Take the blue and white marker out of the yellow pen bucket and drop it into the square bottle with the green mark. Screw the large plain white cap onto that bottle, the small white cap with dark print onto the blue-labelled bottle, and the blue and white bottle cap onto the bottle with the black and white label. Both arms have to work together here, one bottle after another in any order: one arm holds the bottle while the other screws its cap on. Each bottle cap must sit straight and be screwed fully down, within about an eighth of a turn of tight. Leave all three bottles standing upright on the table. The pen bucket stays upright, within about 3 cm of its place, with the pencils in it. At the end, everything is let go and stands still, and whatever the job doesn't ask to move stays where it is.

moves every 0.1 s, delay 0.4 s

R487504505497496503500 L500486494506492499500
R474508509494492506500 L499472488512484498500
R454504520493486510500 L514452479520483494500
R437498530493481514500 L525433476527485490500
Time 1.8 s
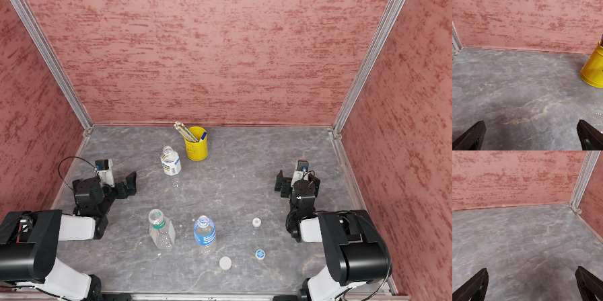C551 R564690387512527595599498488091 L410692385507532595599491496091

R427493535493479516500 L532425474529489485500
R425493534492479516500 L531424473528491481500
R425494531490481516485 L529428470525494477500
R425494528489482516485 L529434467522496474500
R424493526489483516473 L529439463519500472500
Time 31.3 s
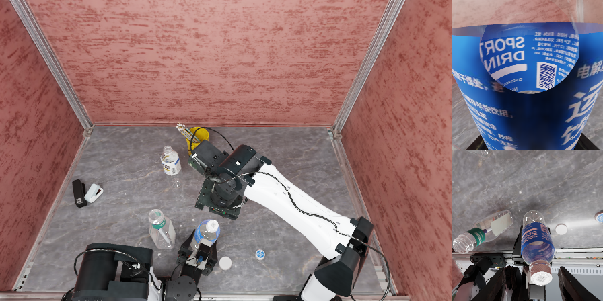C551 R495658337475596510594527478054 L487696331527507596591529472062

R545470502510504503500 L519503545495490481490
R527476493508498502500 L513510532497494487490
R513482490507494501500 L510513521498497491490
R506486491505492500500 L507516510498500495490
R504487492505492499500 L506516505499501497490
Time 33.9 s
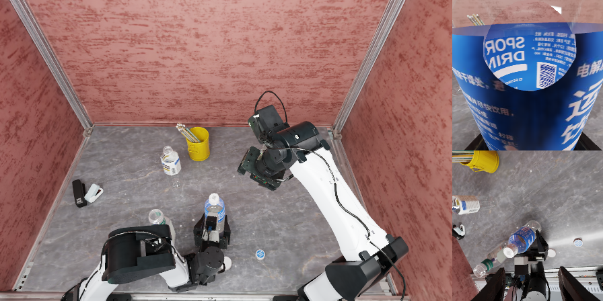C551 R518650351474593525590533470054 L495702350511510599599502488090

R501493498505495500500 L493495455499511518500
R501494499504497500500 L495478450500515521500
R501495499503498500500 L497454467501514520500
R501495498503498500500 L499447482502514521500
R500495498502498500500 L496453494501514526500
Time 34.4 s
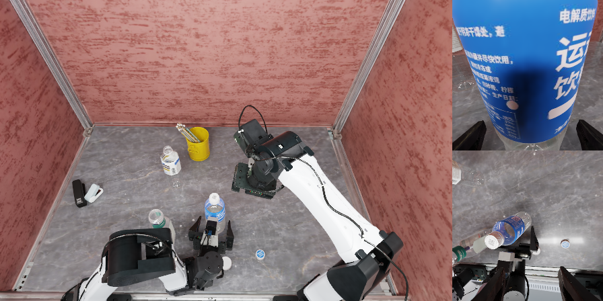C551 R516655347478595521596525490054 L493706343517514598598511482091

R500497498 L491461499500515531500
L484468504499517536500
L480470506499519538500
L474469509498522537500
L472466510497524535500
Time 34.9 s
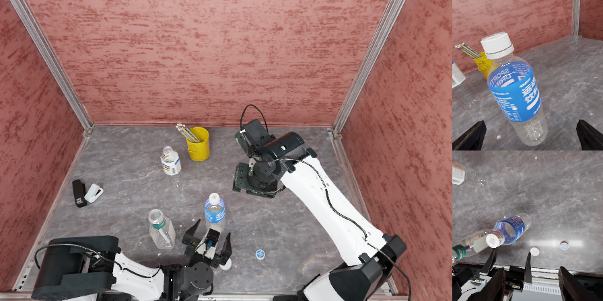C551 R516654346477595523596525492054 L494684334532517593589528464091

R497503496504489496500 L465462516496524531500
R494506491508479492500 L462461518496524527500
R487513481510465488500 L461470518495523524500
R482518474512456486500 L464478514494523521500
R477528473510450485500 L468488510492523518500
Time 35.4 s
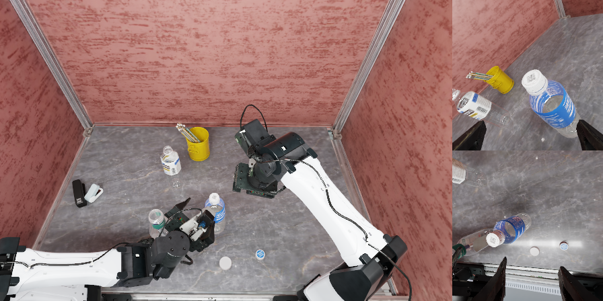C551 R516654346478595523597524495054 L482667342541532585566554448091

R474536474509448484500 L470490507492523514500
R473550476504448485500 L471494504492522509500
R472561476500449485500 L472495503492522505500
R474572477496453486500 L474504502492522501500
R475578478494456487500 L474510501491522499500
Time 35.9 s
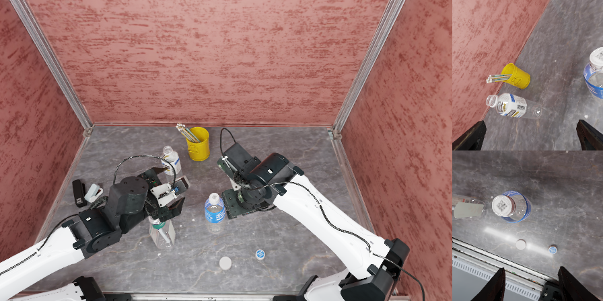C551 R508663333481596521587506549054 L463657355543549576545561435091

R485580478492465489505 L474523496491522494500
R493578478491472491505 L474530493491522489500
R500563483492483494500 L477543482491521483500
R504548487493490495500 L481557472489519479500
R500526493495496499500 L490560459491516474500
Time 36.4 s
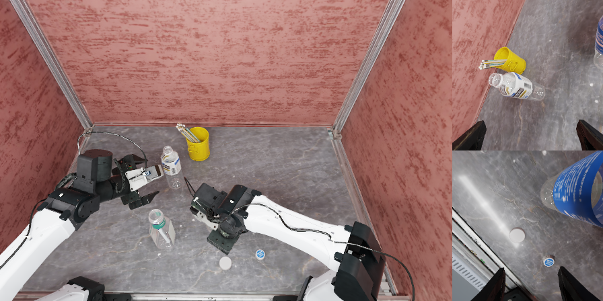C551 R501691322494600508545495589056 L444663362550561561534551421091

R498514496496498500500 L496555454494513470500
R498508496497499500500 L505544448499508467500
R500507495496500499500 L510535447502504465500
R502507494496500499500 L519525445502499466500
R503507493496500498500 L523518446501496467500
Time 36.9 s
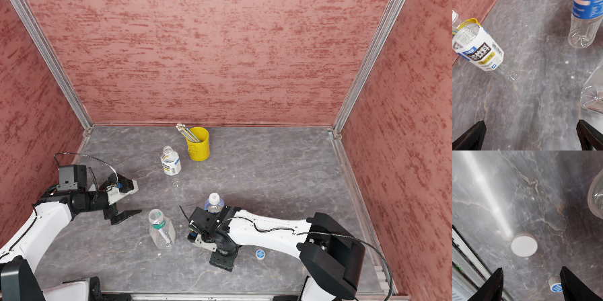C551 R503707318500600502531498595059 L431690352570558541535522409091

R503506494496500498500 L524504464503500476500
R502504496497500498500 L520495483504504483500
R502502497 L511487500508505491500
R502500498 L507488502506504493500
R502499499 L504489501504502495500
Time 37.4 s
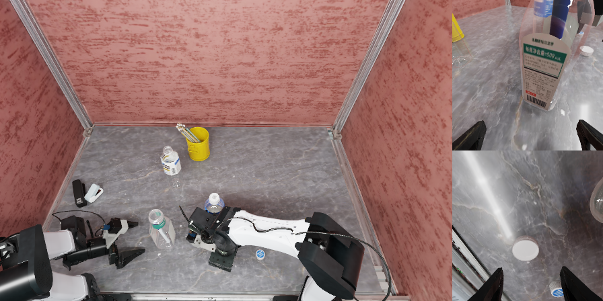C551 R503708317500600501530499595059 L437708328586532539543493410091

R502499499 L504490501503501495500
L504491500503501496500
L504491499503501496500
L503493498501501497500
L503496497
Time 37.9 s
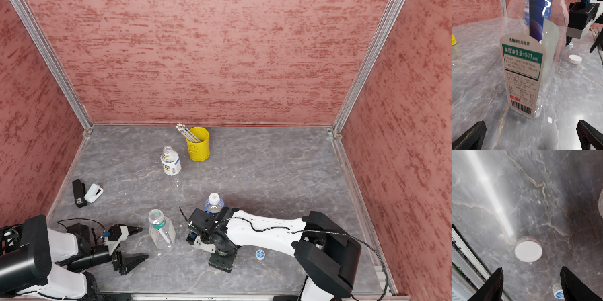C551 R503709317501600499530501595059 L439707329589526538541495409091

L502498497
L501499498
L501501498
hold
hold
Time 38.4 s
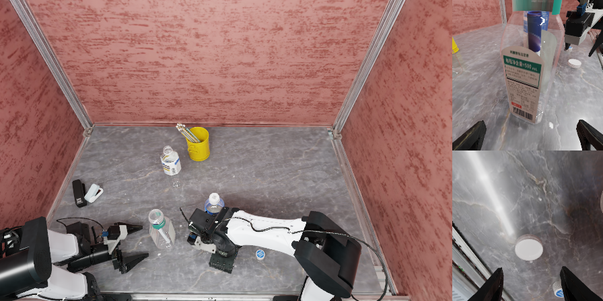C551 R503709317501600499530501595059 L439705329590523538539497408091

hold
hold
hold
R495504503501501503500 L500500509504502501500
R490509505502501504500 L501500517508504503500
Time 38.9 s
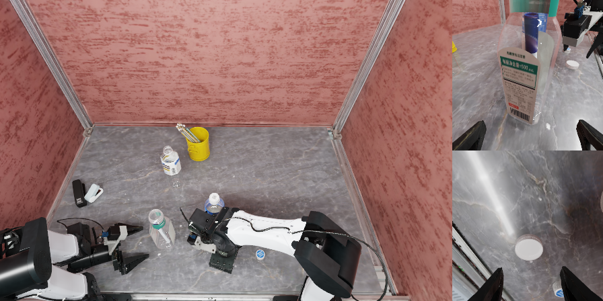C551 R503709317501600499530501595059 L440705328590523537539495408091

R490517504502501504500 L511498522509510502500
R492524502502500503500 L519496526508514501500
R497529500500500501500 L528495522506517499500
R500529500500501500500 L533494518503517498500
R499522501500501500500 L529495512501514497500
R499517501 L524495510500511497500
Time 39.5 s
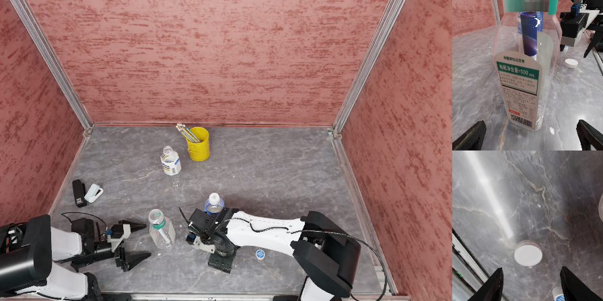C551 R502712317499600500530500595059 L444705331593522528529501404091

R498511501500501501495 L512496510500505498460
R498508501500501500495 L505497509501502499460
R499506501500501500492 L501497508502500499460
R499505501500501500492 L500498507502500500460
R498504501500501500492 L500499507502500500460
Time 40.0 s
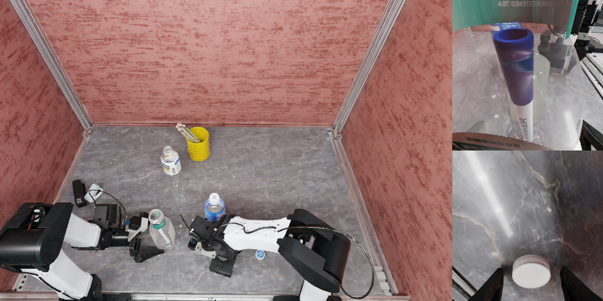C551 R503719316501600499529501596058 L455704333598520508509498400073

R498504501500501500492 L500499506502500500460
R499504501500501500492 L500499505
R499504502501502500492 L500500502
R500504502501501500492
R500504502501501500492
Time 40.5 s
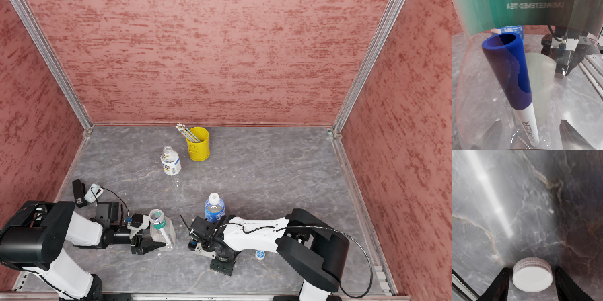C551 R503720316500600498529502596044 L456704334598520508509499400057

R501504502501501500495
R501504501500501499506
R509491498499493495500 L500499499498500500490
R518478494497485491500 L500499498496500500490
R512455497500469494500 L501497498496499502490
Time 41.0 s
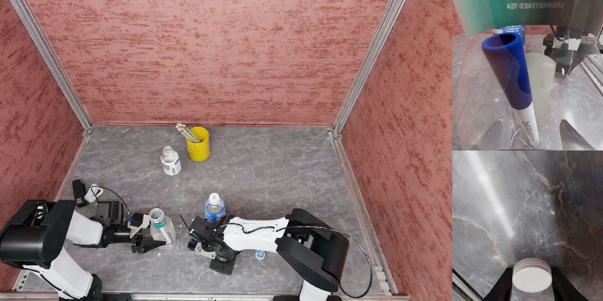C551 R502720316500600498530502595040 L456704335598519509509500400057

R503433501503456498500 L502494498496499503490
R497421504505447502500 L505491499499500507490
R498419503505442502500 L508491501501500510490
R504425501505441499500 L513493502504501514490
R507428499505441497500 L515495501505501516490
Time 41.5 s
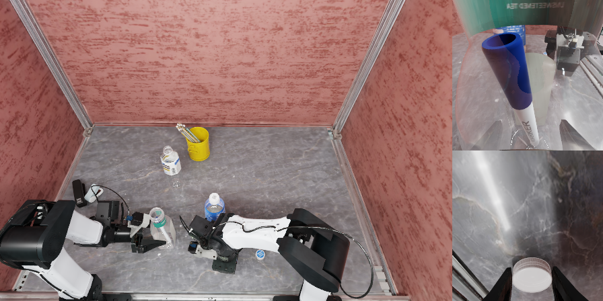C551 R504713316505600499511501599040 L456703334598519508508498400057

R501427503506444499500 L516498501505500516490
R496425506507448501500 L514499502506499515490
R491430510507454502500 L511501502505498513490
R489438512507458501500 L508500503505497511490
R484453513506459499500 L505500505505497509490
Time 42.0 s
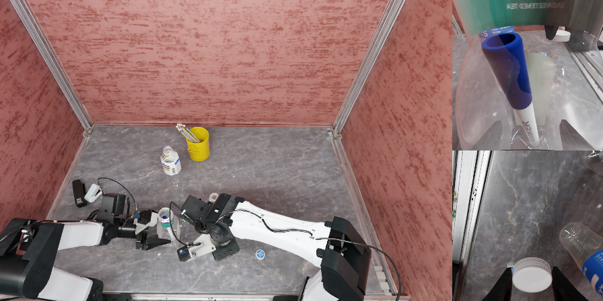C551 R498685319495600509448490585040 L462697333595530503501507400057

R480463514506459498500 L503499506504497507490
R474472510506458497500 L501500507503497505490
R468476506507457498500 L499500506502497504490
R474484499506463498500 L498499506502497503490
R482490495504469498500 L498499506502497503490
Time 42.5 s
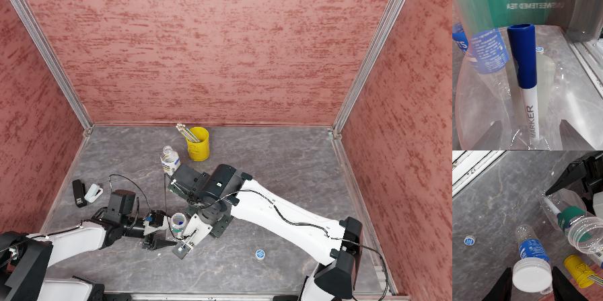C551 R487662327482597516415477547040 L467696332592539502497513401057

R494493490502479497500 L499498506503497502490
R500493491500487498500 L499498506503497502490
R505493492499492499500 L499498505503498502490
R506493493499495500500 L500499504
R505493493499496500500 L500499502
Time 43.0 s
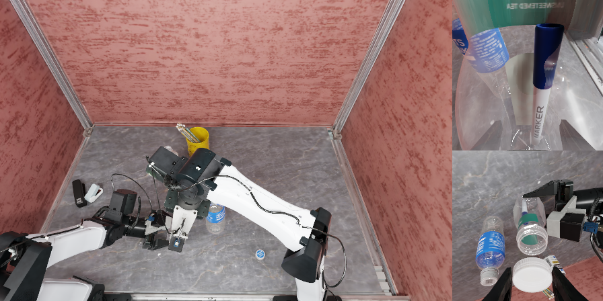C551 R475657331477596516403476509040 L467697332591541503498512401057

R505493494499497500500
R505493494499497500500
R504493496
R502494497
R502495499
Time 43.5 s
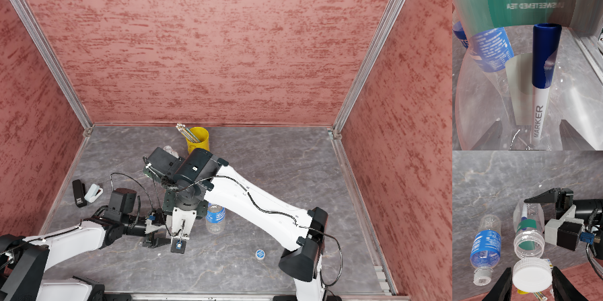C551 R475657330478596515403477504040 L467696334590543506499515401057

R501495499
R501496500
R501496500
R500496500
R500498501
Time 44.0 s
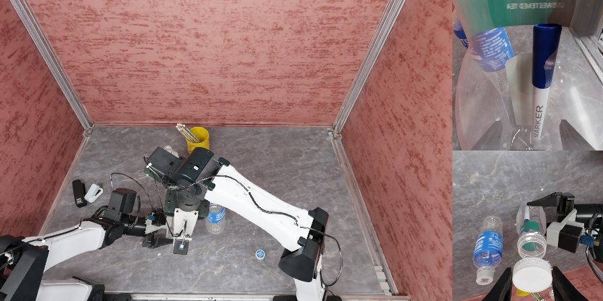C551 R476657329478597513402478502040 L467696334590543506499515401057

hold
hold
hold
R497504499500501502500
R495506498501501504500
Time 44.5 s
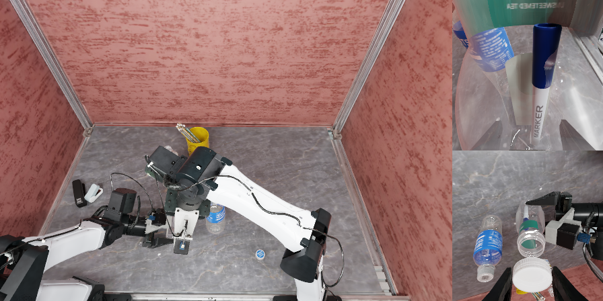C551 R476655329477596514403477502040 L467696334590543506499515401057

R495512499501500503500
R493516500
R490518503
R489520504
R489520504
R490519503
R491519503498507502500
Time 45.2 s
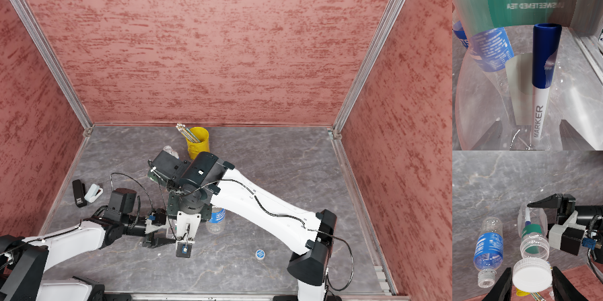C551 R476659328476596514403476501040 L467696334590543506499515401057

R493522503497513500500
R494519504492531502500
R494518503488546505500
R495516503484558506500
R496516503482564507500
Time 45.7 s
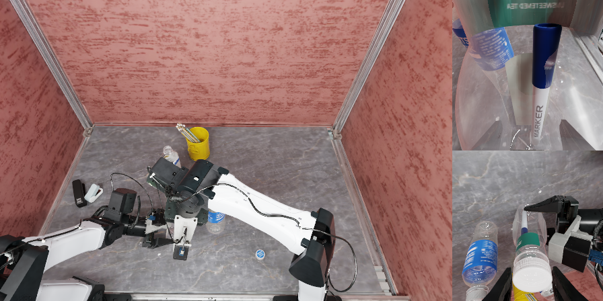C551 R474665329474596514404474504040 L467697334590544506500514401057

R496515503481567508500
R496515503481568508500
R496515503481569508500
R496515504481570508500
R496515504481571508500
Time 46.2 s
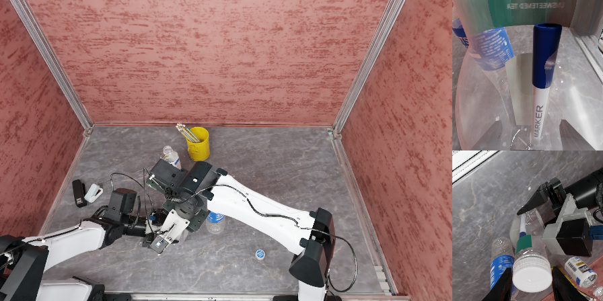C551 R473665329474596514427471562040 L467697334590544506500514401057

R495514505480572508500
R498515504480573507500
R501516502480573505500
R501510504480571506500 L500500502
R498502507482569508500 L499500505
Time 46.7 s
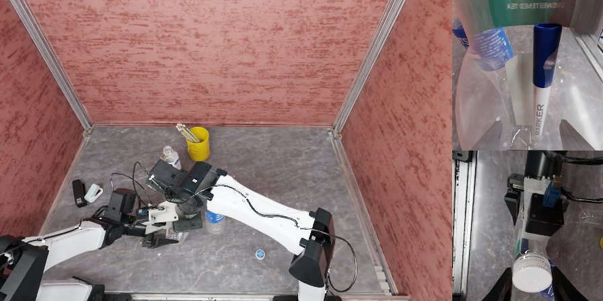C551 R472665328474596513496485599040 L467697334590544506499516401057

R499504507486551505500 L498501506501497500490
R500507506490536502500 L497503505501497501490
R501510506493525500500 L496506507502496503490
R500512505494519499500 L496507506502496504490
R500512504494515499500 L496507505501497504490
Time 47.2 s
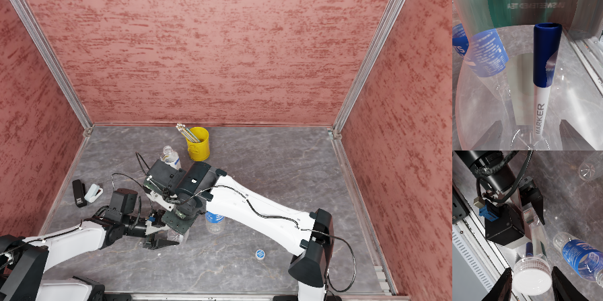C551 R471663328473595514556504582040 L468695331592540502496513401057

R500512504495513499500 L496507504500497503490
R500511503495510499500 L497506502500498503490
R500508501496507499500 L498504500
R500506499497504499500 L500502497
R499503498 L501500496497501499490
